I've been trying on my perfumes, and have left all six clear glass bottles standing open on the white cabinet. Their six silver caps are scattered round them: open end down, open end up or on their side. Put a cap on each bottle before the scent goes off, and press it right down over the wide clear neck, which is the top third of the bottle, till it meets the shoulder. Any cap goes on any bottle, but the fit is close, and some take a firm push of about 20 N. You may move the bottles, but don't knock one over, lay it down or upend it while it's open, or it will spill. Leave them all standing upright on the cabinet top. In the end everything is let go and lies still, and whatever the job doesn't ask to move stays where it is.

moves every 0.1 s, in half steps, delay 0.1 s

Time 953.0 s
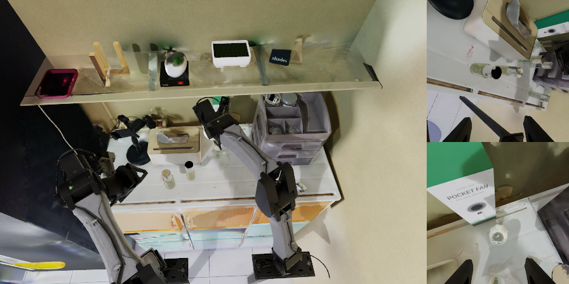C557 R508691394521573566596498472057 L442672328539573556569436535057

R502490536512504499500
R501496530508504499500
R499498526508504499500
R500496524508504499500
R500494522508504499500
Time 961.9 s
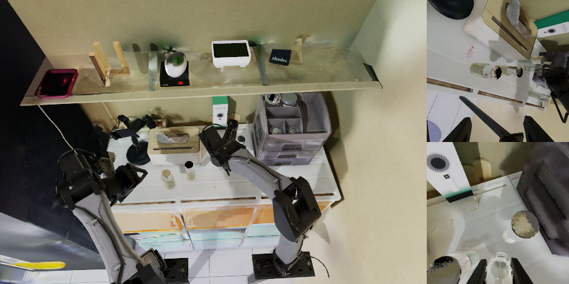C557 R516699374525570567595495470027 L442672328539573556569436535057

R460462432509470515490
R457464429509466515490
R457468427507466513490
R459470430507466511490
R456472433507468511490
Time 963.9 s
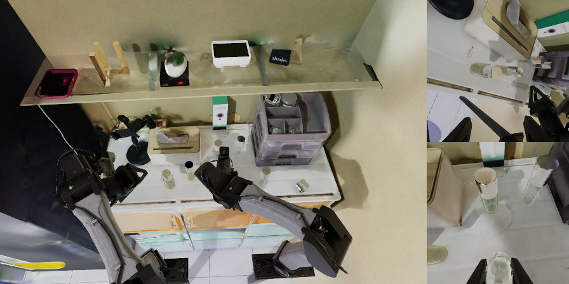C557 R506700350502566575600501496027 L442672328539573556569436535057

R497508486496494498490
R497508486496494498490
R497508486496494498490
R497508486494494497490
R497508486494494497490
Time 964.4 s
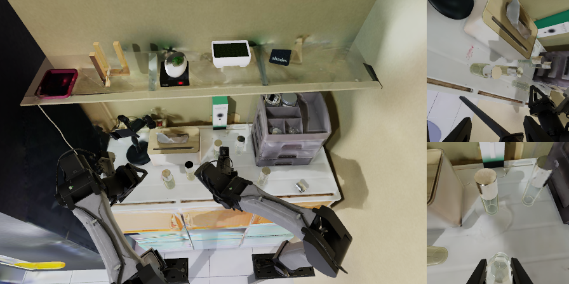C557 R506700350502566575600501496027 L442672328539573556568436535057

R497508486494496497490
R497508486494496497490
R497508486494494497490
R497508486494494497490
R497508486494494497490
R497508486494496497490
R497508486494496497490
R497508486494496497490
R499508486494496497490
R499508486494496497490
R501508488494496497490
R501508488494496497490
R501508488494496497490
R501508488494496497490
R501508488494496497490
R501508488494496497490
R501508488494496497490
R501508490494496497490
R503508490
R503506492
R503506492
R501506494
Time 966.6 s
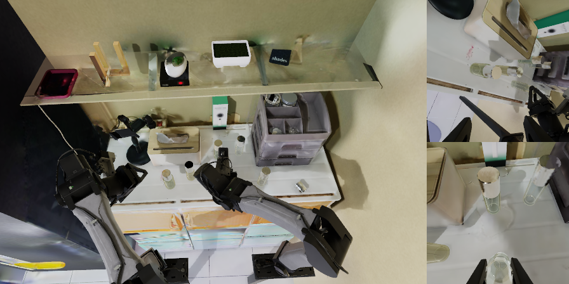C557 R506700350501566575600501497027 L442672328539573556568436535057

R501506494
R503506494
R503506494
R501506494
R503506494
R503506494
R501506494
R501506494496498500532 L511504495504508502500
R503506494496498500532 L519508490507514507500
R509480491500500500525 L523506490513524509500
R513440495508504503500 L523500494519528514500
R513418489510506505500 L524494500525536516500
R515404487509508507500 L526494503528540519500
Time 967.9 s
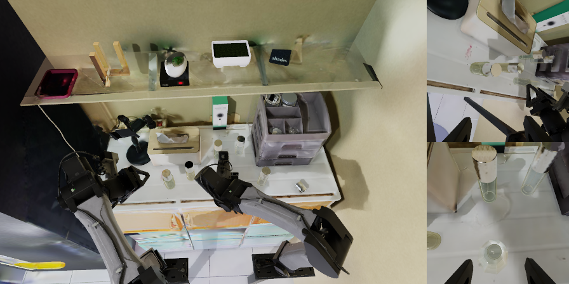C557 R508702345503571571600496500057 L444673327541573555575439525057

R523398486507512513500 L526492505530544519500
R540404486500516516500 L526490505532544519500
R561414490498524518500 L523490506532542519500
R577420493498528520500 L524492504532540517500
R574432501500528518500 L522494504527534515500
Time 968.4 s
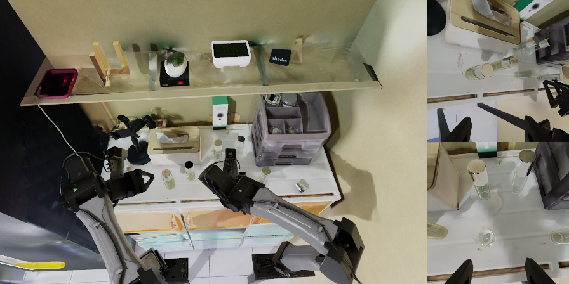C557 R514690340503573568600501494057 L447672327546569556584446497057

R578442504500530518495 L517498508525532512500
R580446504500532518495 L515500512523532510500
R580448506500534518500 L513504515519530508500
R584450506502536518500 L515504515521530510500
R586452506502536516500 L517504514521532510500
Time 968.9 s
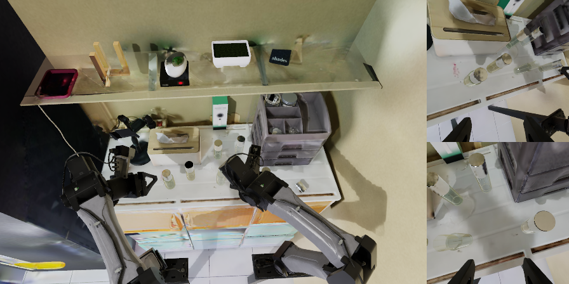C557 R530687339511578561597505475053 L449673328550567555586454477057

R582458506503534514500 L515502512523530510500
R580468502501532512500 L515500512523530510500
R580480500499530510500 L515500512523530510500
R583488498499530506500 L515500514523530510500
R587494498499532506500 L515500514525530510500
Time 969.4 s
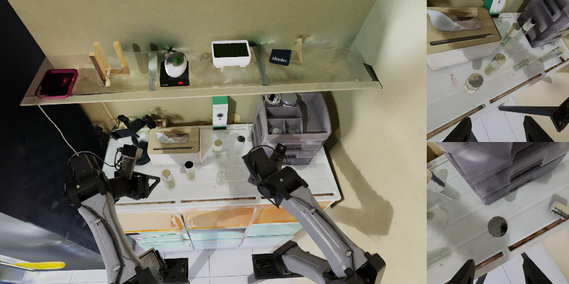C557 R547686339520582553588508454053 L451672328554565554584465458057

R589502499500534504500 L517500514525532510500
R578502500500530504500 L515500512523528508500
R571508513504528502500 L515498514525528510500
R570514527506528501500 L513492513527528511500
R571518539508530499500 L515490515527530511500
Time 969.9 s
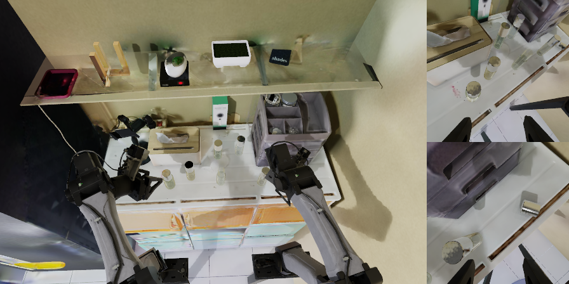C557 R563692337529586541575506435053 L453672329557563553578478442057

R568524543510532497500 L515488514527530511500
R566534541508532497500 L517486514529530513500
R563536532508532499500 L515482514529528513500
R557534532508528497500 L515480514529528511500
R547528533510522497500 L513482513527526511500
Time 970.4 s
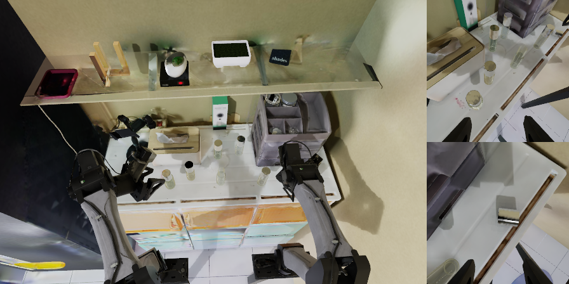C557 R574703338537589529562500421053 L455671329560561551569492428057

R541522532512518497500 L511484513525524509500
R537514532512516497500 L511486513522520506500
R531508531513512495500 L511486513522520506500
R525506531513510495500 L511486513522520506500
R521506528511508495500 L509486513520520506500
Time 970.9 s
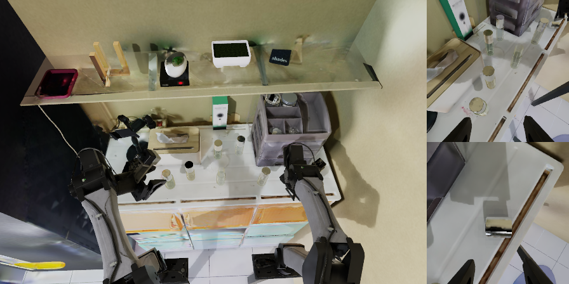C557 R578709338538589524557498418053 L457671330562560550561503421057

R524504526511508495500 L509486515520518506500
R524498526511508495500 L509486513516516504500
R522498522511506495500 L511486513518518504500
R522498518509506495500 L509486515520518506500
R520496518509506495500 L509488513516516504500
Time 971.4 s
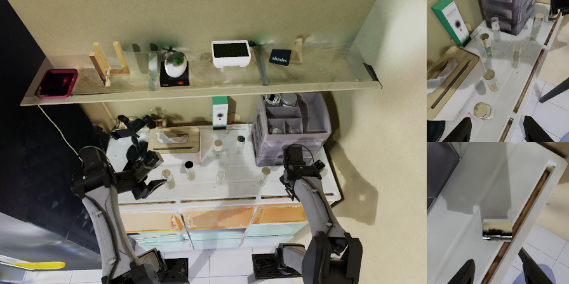C557 R579712338538590522556497417053 L457671331564559549553512416057

R520492522511506495500 L509488511514512501500
R518488524511504495500 L507488511512510499500
R518488524511504495500 L507488511510508499500
R518488524511504495500 L507488511508506497500
R518488524511504495500 L505490511506506497500
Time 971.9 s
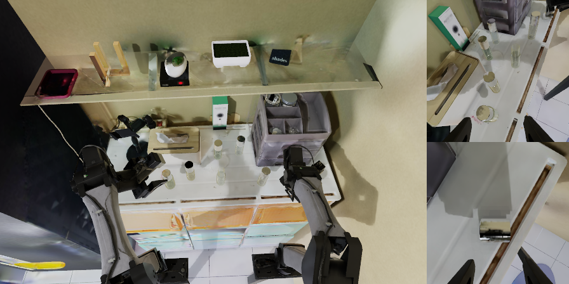C557 R579713338538590522556496417053 L458670331565559548549517414057

R518488524511504495500 L505490511506504497500
R518488524511504495500 L505490511506504497500
R518488524511504495500 L505488511506504497500
R516488520511504495500 L505488511506504497500
R513488515509502495500 L505488511506504497500
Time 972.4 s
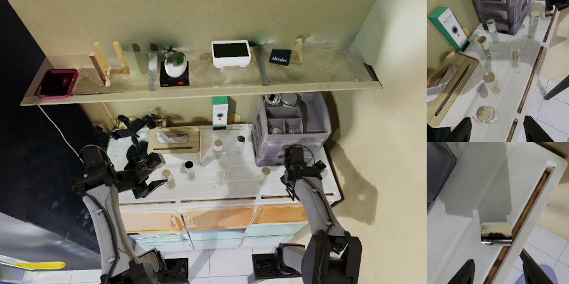C557 R580713339539589523554498416053 L458670331565559548548517414057

R509490511505502494500 L503488510506504497500
R507490507 L503488510506504497500
R508492505 L503492508504502496500
R508490505 L503492506
R508490505 L503494506
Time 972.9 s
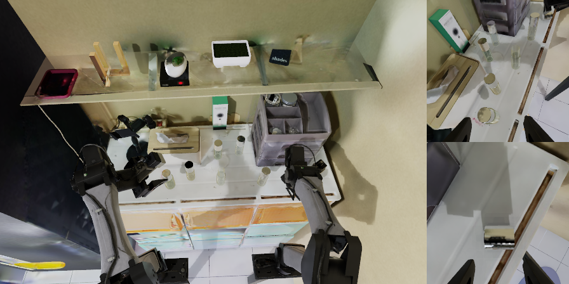C557 R580713340539589524554499416053 L458670332565558548547518414057

R508490505 L503494506
R508490505 L503494506
R508490505 L504494504
R506490505 L504494504
R506492505 L504494504
R503492506 L504494504
R501494506 L504494504
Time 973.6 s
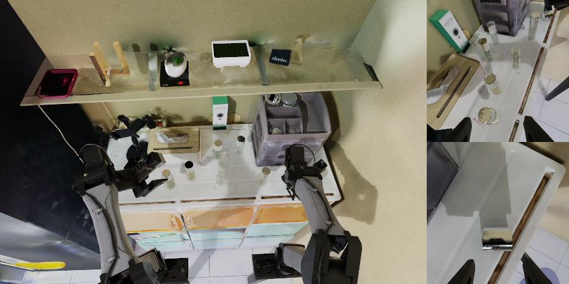C557 R581712340541588524554498416053 L458670332566558548547518414057

R501494506 L502494504
R501492506 L502496504
R499492506 L500498504
R501492506
R501492506
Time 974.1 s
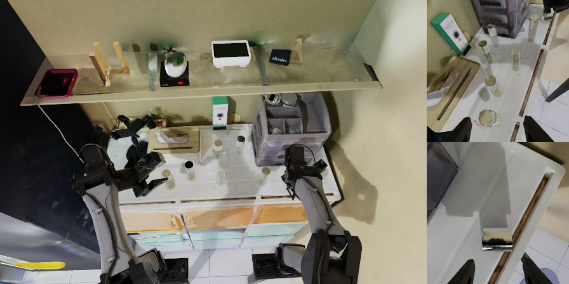C557 R581712340541588524554498416053 L459669332566557549547519414057

R499494506
R499494506
R499494506
R499492506
R499492506
R501494506
R501494506
R504504517506498501500
R507514527508496501500
R511528527508496501500
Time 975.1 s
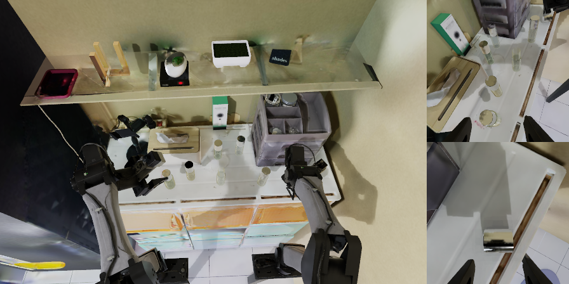C557 R582712341541588525554499416053 L459669333567557549547519414057

R512538519506496503500
R511540513504496502500
R505528511504496504500
R499524508502496504500
R498524504499496506500
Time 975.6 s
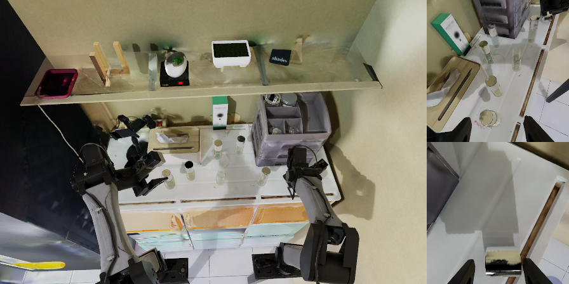C557 R585717344543586528554501416053 L459669333567557549547519414057

R496530498497496506500
R497532494495496506500
R495528491495496506493
R495524491495498506493
R495520491495498506493
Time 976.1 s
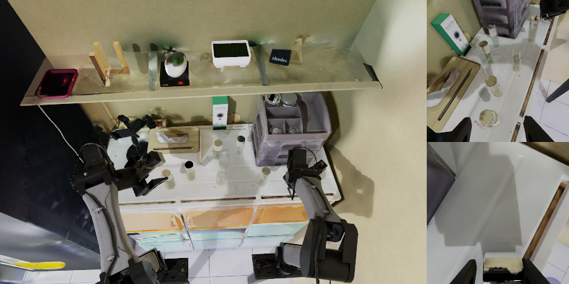C557 R586720344543586527554499416047 L459669333567557549547519414057

R493518491495498506500
R493518491497498506500
R493516491497498506500
R493514493497498506494
R492512495497498506494
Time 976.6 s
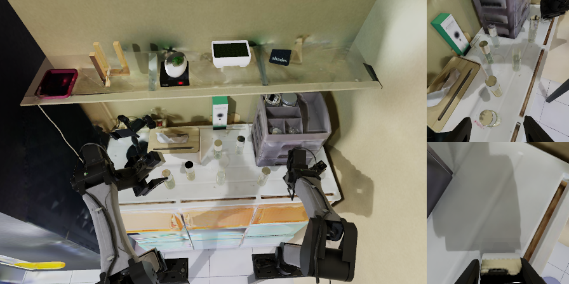C557 R586721344543586526554499416041 L459669333567557549547519414057

R494512495497498506460
R492512495497498506462
R492512495497498506464
R494512495497498506464
R494512495497498506464
R492512495497498506490
R492512495497498506490
R494512495497498506490
R492512495497498506490
R492512495497498506490
R492512495497498506490
R492512495497498506490
R494512495497498506490
R494512495497498506490
R492512495497498506490
R492512495
R493512493
R493512493
R489490489 L495504506502492504500
R484470482497498506490 L489508511503482510500
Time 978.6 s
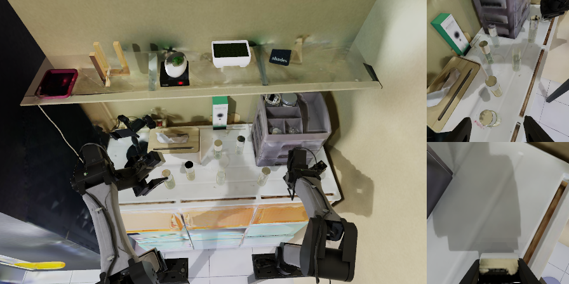C557 R586721344543586526554499416037 L459669333566557549548518414057

R472460475493494509490 L502504504504476504500
R463448470493488513490 L517502494500472500500
R447438467494482520490 L531502491499474494500
R434438457495476526490 L537504494497478492500
R421444448495468532490 L530516501493488493500
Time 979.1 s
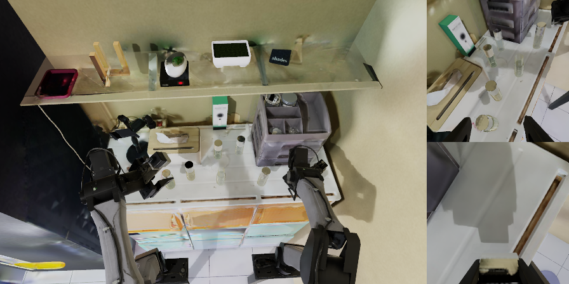C557 R582715341537589527558501418037 L464668331563554556556518419057

R413450441494464536490 L521522508492494495500
R428464453495470530490 L507522511494494499500
R424464454495468532490 L501526508496496504500
R418460452497466534490 L499526508497496506500
R431462461499472528490 L497526508497496508500
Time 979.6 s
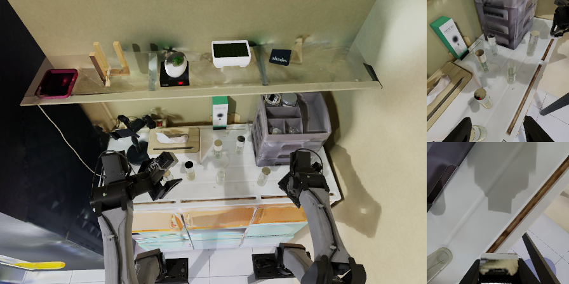C557 R569708333514594530570512430037 L470669331566553553557512418057

R425456461503470528490 L493522507499496508500
R418454460503466532490 L489518507499496508500
R431462465501472526490 L489518507499496506500
R427456469503470528490 L491518505499496506500
R419454470505468533490 L492516503501496506500
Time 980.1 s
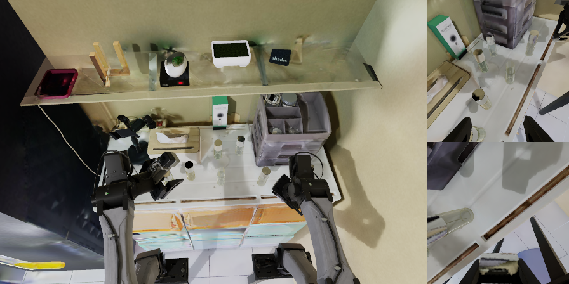C557 R558702329496594533577524441037 L470670331566553553556511418057

R404448475506462539490 L492516503501496506500
R398442478510460541490 L492514503501496506500
R398444496512460541490 L492514503501496506500
R398446512514462540490 L492514503501496506500
R416452520515468534490 L492514503501496506500
